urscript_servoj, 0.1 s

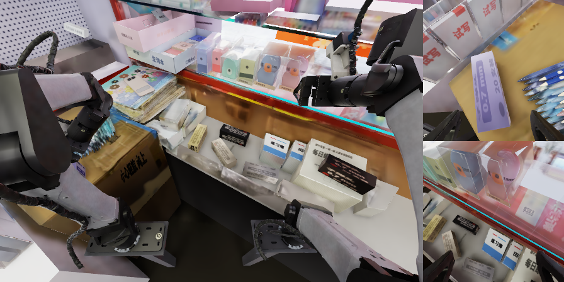R joints -18 52 65 -49 -14 -10, 272 -274 375, 82 0 -57, 0 -100 0, 93. L joints 17 89 62 -72 -51 -87, 186 422 225, -31 72 -63, 95 25 -19, 79. Camera -104 5 624, 65 -2 -76, -2 -100 1
servoj([-0.3058, 0.9002, 1.1290, -0.8612, -0.2507, -0.1820]) # right
rq_move(0) # right
servoj([0.2883, 1.5472, 1.0830, -1.2546, -0.8865, -1.5193]) # left
rq_move(40) # left

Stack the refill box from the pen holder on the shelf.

servoj([0.2579, 1.6113, 1.0355, -1.3075, -1.0038, -1.9255]) # left
rq_move(39) # left
